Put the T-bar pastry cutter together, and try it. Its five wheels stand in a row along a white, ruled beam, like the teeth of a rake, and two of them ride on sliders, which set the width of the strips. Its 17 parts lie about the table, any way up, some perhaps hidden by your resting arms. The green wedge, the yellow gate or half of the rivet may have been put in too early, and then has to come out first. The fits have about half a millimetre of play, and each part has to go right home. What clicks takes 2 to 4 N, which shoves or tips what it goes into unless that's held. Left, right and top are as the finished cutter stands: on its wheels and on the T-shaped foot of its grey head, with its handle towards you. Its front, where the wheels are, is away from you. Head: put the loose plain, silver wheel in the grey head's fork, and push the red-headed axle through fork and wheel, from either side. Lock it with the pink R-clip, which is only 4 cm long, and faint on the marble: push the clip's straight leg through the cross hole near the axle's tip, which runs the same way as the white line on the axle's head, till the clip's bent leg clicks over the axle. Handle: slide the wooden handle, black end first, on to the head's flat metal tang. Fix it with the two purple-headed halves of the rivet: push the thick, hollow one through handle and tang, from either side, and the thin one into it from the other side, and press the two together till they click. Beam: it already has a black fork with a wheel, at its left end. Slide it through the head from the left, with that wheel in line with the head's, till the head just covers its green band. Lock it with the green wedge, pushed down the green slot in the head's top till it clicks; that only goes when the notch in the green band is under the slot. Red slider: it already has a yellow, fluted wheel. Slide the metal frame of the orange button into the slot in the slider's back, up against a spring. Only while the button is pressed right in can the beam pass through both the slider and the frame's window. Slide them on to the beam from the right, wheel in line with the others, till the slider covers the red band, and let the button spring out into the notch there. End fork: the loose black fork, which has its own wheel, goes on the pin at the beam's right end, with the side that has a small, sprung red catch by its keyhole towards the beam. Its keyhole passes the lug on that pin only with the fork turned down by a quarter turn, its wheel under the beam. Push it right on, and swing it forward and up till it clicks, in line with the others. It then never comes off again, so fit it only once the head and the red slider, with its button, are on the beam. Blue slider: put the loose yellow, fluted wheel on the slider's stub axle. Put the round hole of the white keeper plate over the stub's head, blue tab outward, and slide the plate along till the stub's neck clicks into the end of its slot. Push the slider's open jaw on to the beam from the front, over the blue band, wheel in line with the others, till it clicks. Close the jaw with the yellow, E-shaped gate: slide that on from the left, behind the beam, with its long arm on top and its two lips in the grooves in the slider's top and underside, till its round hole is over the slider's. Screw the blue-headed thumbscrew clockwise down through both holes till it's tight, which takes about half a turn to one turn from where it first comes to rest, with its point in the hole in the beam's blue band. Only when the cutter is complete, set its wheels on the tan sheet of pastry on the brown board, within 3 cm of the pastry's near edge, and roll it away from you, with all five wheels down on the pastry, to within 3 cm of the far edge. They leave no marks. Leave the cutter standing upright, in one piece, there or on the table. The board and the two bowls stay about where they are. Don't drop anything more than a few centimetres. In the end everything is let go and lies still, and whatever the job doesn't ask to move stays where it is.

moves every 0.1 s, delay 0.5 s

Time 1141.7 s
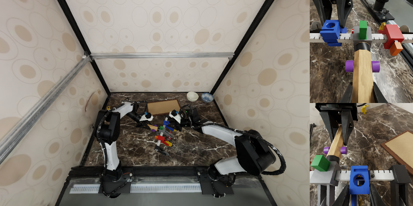C551 R525669336415550519531517594028 L494673330577553466468485406028

R496497505504501500490 L502500499
R497497505504501500490 L502500499
R497497505503501500490 L502500499
R497497505503501500490 L502500499
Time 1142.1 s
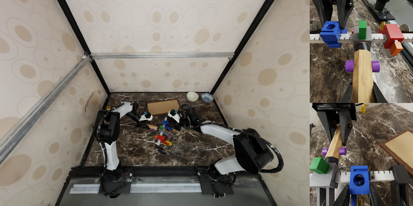C551 R524669337416550520532517593028 L494673331578553466469485406028

R497497505503501500490 L502500499
R497497504503501500490
R497497504503501500490
R498498504503501500490
R498497504503501500490
R498498504503501500490
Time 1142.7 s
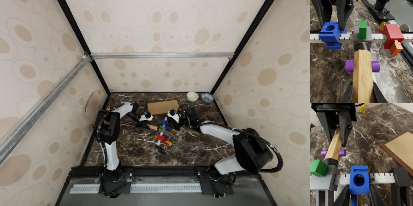C551 R523669337416550520532517593028 L494673330578553466469485406028

R498497504503501500490
R498497504503501501490
R498497504503501500490
R498498503503501500490
R498497504503501500490
R499498503
R500499503502501500490
R500500503500500500490
R501500504499499500490
R501500503500499500490
R500499502502500500490
hold
R500499501501500501490
R501499502
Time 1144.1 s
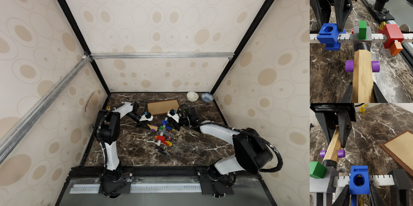C551 R523669338416551519532517593028 L494673330577553466468485406028

R501499502
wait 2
R501500502502498500490
R501500504503496500490
R501500504503495499490
R501500503503496499490
R501500502499501500490
R501500502494506501490
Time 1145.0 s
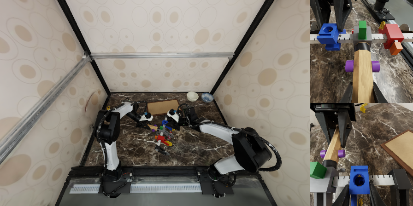C551 R523669338416551519531517593028 L494673330578553466468485406028

R501500502494508500490
R501500501496509500490
R502500502501503499490
R502499503506497499490
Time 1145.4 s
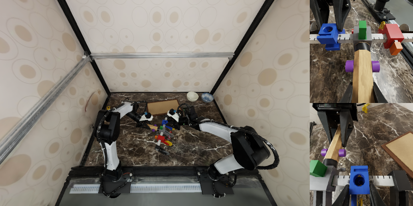C551 R523669338415551516528516595028 L494673331578553466469486406028

R502499503508495498490
R501498502507495499490
R500499501502501499490
R500500501497508500490
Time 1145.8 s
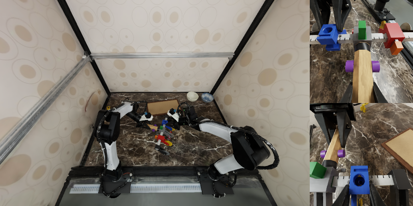C551 R523670338416551517532521592028 L494673331578553466469486406028

R501500501497506499490
R502500502500503499490
R502499501
R502499501
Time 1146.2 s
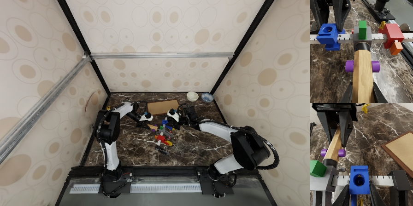C551 R523669338415550517528516595028 L494673331578553466469486406028

R502499501
R502499501
R502499501
R502499501
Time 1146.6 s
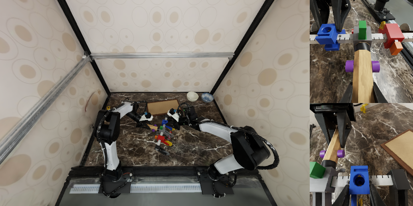C551 R523670339415551517531519593028 L494673331578553466468486406028

R502500501
R502500501
R502500501
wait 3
R500500499501500500525
R499500498500500500525
R499500498500500500522
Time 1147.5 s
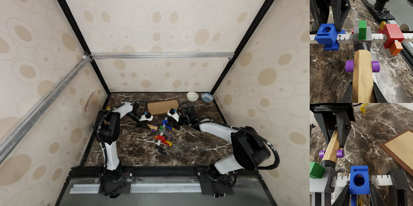C551 R523669339416551518531518593028 L494673330578553466468486406028

R499501496 L499501503
R499502495 L498501505
R498502495 L498501505
R498503494 L498501505
R498503494 L498501505
R499503494497498500500 L498501505
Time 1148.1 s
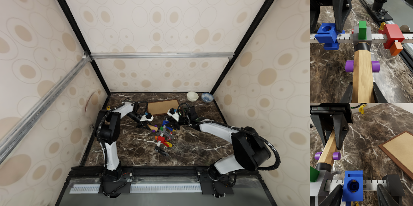C551 R524669340416551520532516593052 L495673329577553464467485407028

R499503494497498500500 L498501504
R499503494497498500500 L499501504
R499503494497499500500 L500501503
R499503494497499500500 L500501503
R499503494497499500500 L500501503
R499503494497498500500 L500501503
R499503494497498500500 L500501503
R499503494497498500500 L500501503
R499503494497498500500 L500501503
R499503494497498500500 L499500502
R499503494497499501500
R499502495
R499502496
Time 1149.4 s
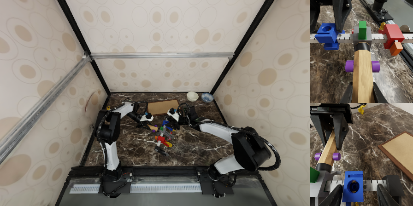C551 R523669340416551521532516593052 L495673330577553464467486407028

R499501497
R499500497
R504497497
R509494496500500500500
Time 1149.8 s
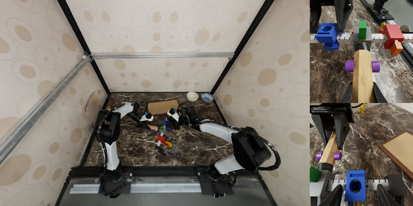C551 R523669339416551520532517593052 L495673330577553465467486407028

R518488495501501500500
R524485494502501500500
R525476494501502499500 L494497497500498501490
R521470491 L488493494500496501490
R516465489498501499500 L483490491500494501490
R522468504499505499500 L479484486501489501490
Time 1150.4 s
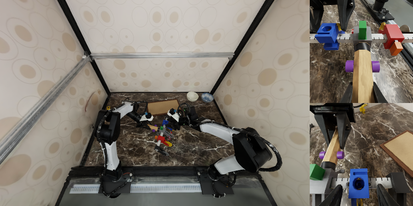C551 R524667338416551520532516593052 L495673330577553465467486406028

R529476515498509499500 L478481483502485501490
R528489519497510499500 L482484485502486501490
R524507520497508499500 L487487490502486501490
R520520522498506499500 L491492494501486501490
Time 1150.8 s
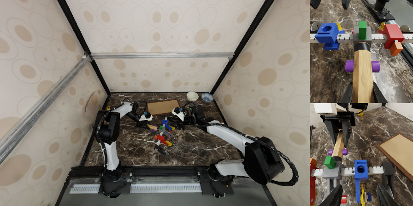C551 R531658336417550523534514593052 L492672330578553468471485405028

R520530527498505499500 L492494493501484501490
R514527521499503499500 L495495497502488500490
R512528518 L494492498503485500490
R511526517502501501500 L493492499504481500490
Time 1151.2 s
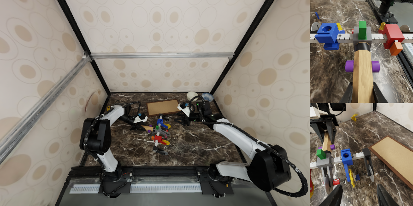C551 R539652341419551531543514589052 L485666325581555480485487402028

R509521515 L492492496504477501490
R505515510 L493490498505476501490
R501504506 L495492504506475502490
R501502505 L495495508506474503490
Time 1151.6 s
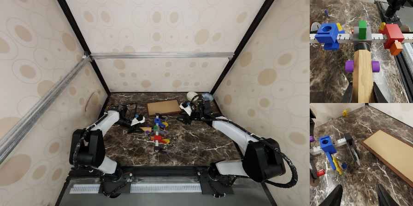C551 R544659347422553533548516586052 L483663322583556491499485401028

R502503504 L496496512506474504490
R502504503 L497494515508473504490
R502504503 L500493517510473503490
R502504503 L500492519511472504490
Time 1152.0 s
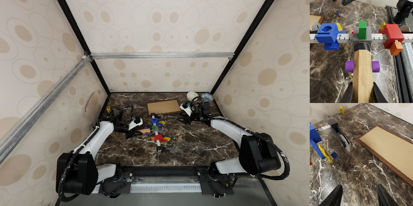C551 R545664349422553535549515586052 L481660315583556509521483404028

R502504503 L500490523513470504490
R502505503 L500487528515468504490
R502504503 L500485533517468503490
R502505502 L499480538519467502490
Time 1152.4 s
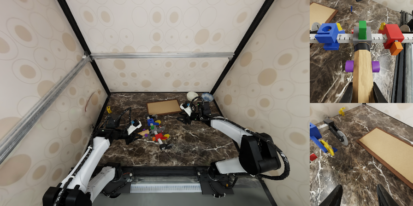C551 R545663350422552535549515586052 L480661310576560524543480412028

R502505502 L500476542521466500490
R502505502 L501471544524466499490
R502505502 L504468546526465497490
R502505502 L506464547527464495490
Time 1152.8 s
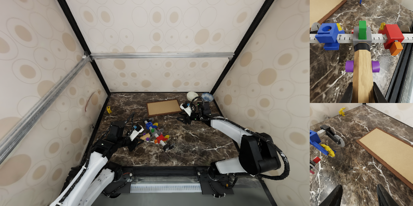C551 R545663350422552535548515586052 L482665304566567533559480422028

R502505502 L509463548528462493490
R502504501 L511461548529461491490
R502503501 L514462548529459490490
R502503501 L517460548530457488490
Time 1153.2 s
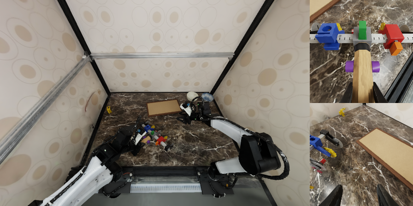C551 R545663350422552535548514586052 L483670301552575541572487432028

R501503501 L522459547531456486490
R501503501 L525459546532456485490
R501503501 L525468543531457486490
R501503500 L526474541531459487490
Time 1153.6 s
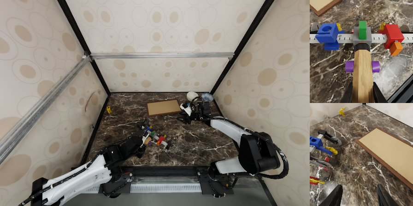C551 R545664350422552535548515586052 L486674301536579550582498443028

R501503501 L524482539530464488490
R501503501 L519487535529470490490
R501503501 L513490531527476492490
R501503501 L508488526525482494490
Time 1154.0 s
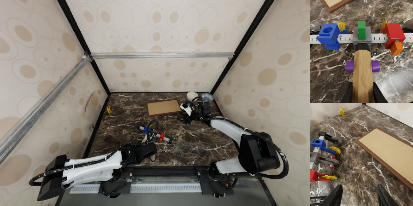C551 R546664350422552535548515586052 L494677304519577561594505465028

R501503500 L502491522523486496490
R501503500 L498494519521490498490
R501502500 L496496518520492499490
L494497516518493500490
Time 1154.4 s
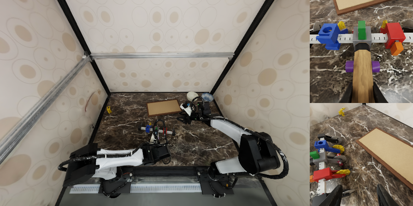C551 R546664350422552535548515586052 L503680308506571570599503489028

R501502500 L493498515517494501490
R501502500 L492499513516495501490
L492501512515495502490
L492503511514495502490
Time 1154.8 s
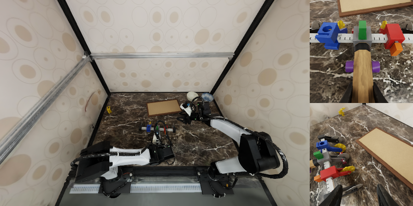C551 R546664350422552535548515586052 L505682311503567574600500496028

L491503510514495503490
L490502509513496502490
L490500508512496503490
L490499508512496503490
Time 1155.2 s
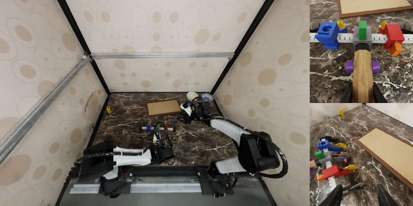C551 R546664350422552535548515586052 L506683312503565576600498497028

L490498508511496503490
L490498508511496503490
L490498508511496503490
L490498507511496503490
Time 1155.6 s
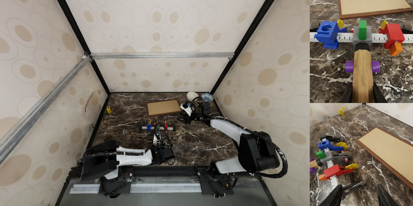C551 R546665350422552535548515586052 L506684312503563577600498498028

L490498507511496503490
L490498507511496503490
L490498508511496503490
L490498508511496503490
L490497507511496503490
L490496507511497503490
L490497507510497503490
L490498507510497503490
L490500507510497504490
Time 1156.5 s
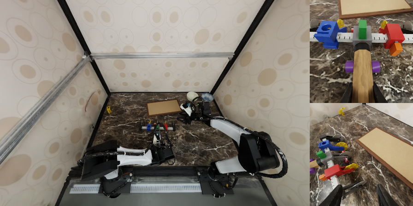C551 R546665350422552535548515586052 L506685313503563578600498498028

L490502507510497504490
L490503507510497504490
L490504506509497504490
L490504505509497504490
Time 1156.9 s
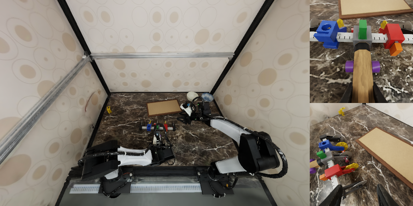C551 R546665350422552535548515586052 L506685313503562578600497498028

L490503505508497504490
L489502505508497504490
L489501504508497504490
L489501504508497504490
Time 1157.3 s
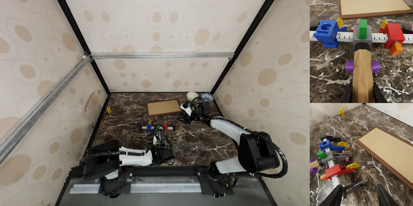C551 R546665350422552535548515586052 L506686313503561579600496499028

L489501504508497505490
L489500504507497504490
L489500504507497504490
L489500504507497504490
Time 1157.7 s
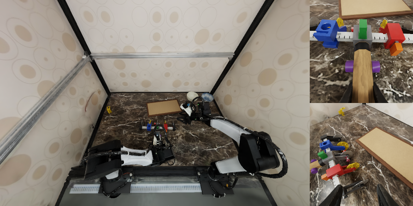C551 R546665350422552535548515586052 L507687313503560580600497499028

L489500504507497504490
L489500504507497504490
L489500504507497504490
L489500504507498504490
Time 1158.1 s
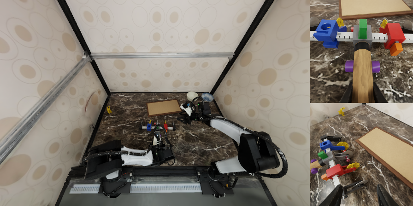C551 R546665350422552535548515586052 L507687313503560580600497499028

L490499504506498503490
L491498503505498503490
L492498503504498504490
L492498503504498504490
L492498503504498504490
L492498503504498504490
L492498503504498504490
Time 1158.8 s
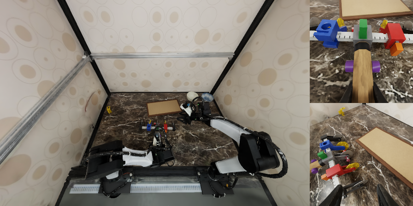C551 R546665350422552535548515586052 L506687313503558581600497499028

L492498503504498504490
L492498503504498504490
L493498503503499504490
L493498502503499503490
L493498502503499503490
L493498502502499503490
L494498503502499503490
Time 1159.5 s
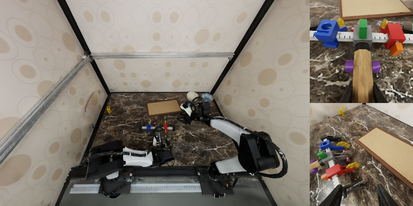C551 R546665350422552535548515586052 L506688313502557582600497499028

L494498503502499503490
L494498503502499503490
L494498503502499503490
L494497503502499503490
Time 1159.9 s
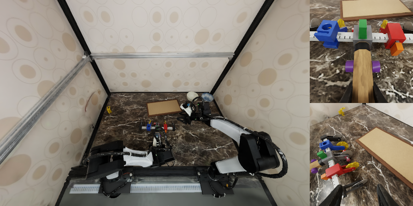C551 R546665350422552535548515586052 L506688313502557582600498499028

L494498502502499503490
L495498502502499503490
L495498502502499502490
L495498502502499502490
L496498502
L496498502
L496498502
L496498502
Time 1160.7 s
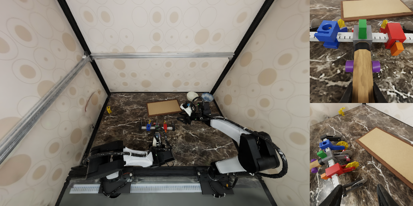C551 R546665350422552535548515586052 L505688313501557582600498499028

L496498502
L496498502
L497497502
L499497502501499500514
L500497502501499500511
L500497502501500500510
L506494503502500496500
L509492504502500495500
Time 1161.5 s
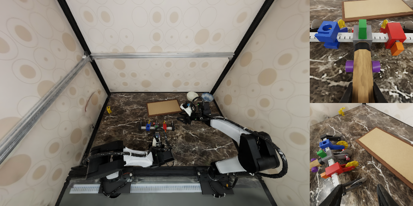C551 R546665350422552535548515586052 L504688313500556583600500500028

L510491504503500494500
L511491504503500494500
L511491504503500494500
L511491504503500494500
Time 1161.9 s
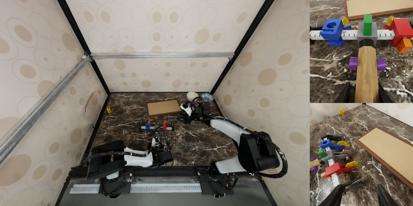C551 R546665350422552535548515586052 L502689313497557582600505500039

L511491504503500494500
L511491504503500494500
L511491504503500494500
L510492504502500495500
L509493503501500495500
L508494502501500496500
L508494502501500496500
L508494502501500496500
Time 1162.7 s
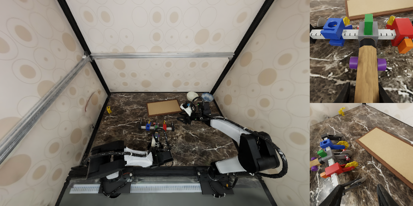C551 R546665350422552535548515586052 L502689313497557582600505501039

L507495502500500496500
L507495502500501496500
L507495502500501496500
L507495501500500496500
